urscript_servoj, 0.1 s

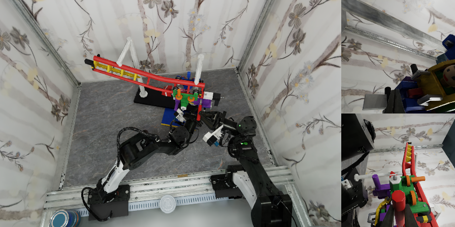R joints -1 43 21 34 -62 -77, 238 -163 293, 50 86 8, 1 -10 100, 14. L joints -64 130 72 76 -30 -105, 333 -180 208, 81 -53 25, 2 45 89, 0. Camera -129 -4 961, 50 -3 -86, -10 -99 -2
servoj([-0.0249, 0.7573, 0.3691, 0.5865, -1.0751, -1.3484]) # right
rq_move(218) # right
servoj([-1.1198, 2.2744, 1.2530, 1.3232, -0.5275, -1.8383]) # left
rq_move(255) # left

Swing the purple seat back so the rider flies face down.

servoj([-0.0251, 0.7493, 0.3748, 0.6014, -1.0752, -1.3471]) # right
rq_move(255) # right
servoj([-1.1188, 2.2650, 1.2587, 1.3331, -0.5280, -1.8427]) # left
